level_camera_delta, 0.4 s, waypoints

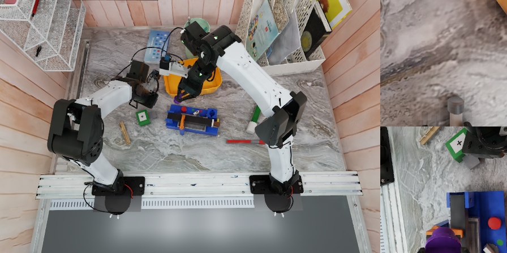R -39 607 301, -54 79 -28, 18 44 88, 27. L -180 793 376, 13 96 26, 88 1 -48, 26. Camera 808, -1 95 30, 100 1 0

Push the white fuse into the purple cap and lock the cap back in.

R500500500500500500489 L501498487497502500501
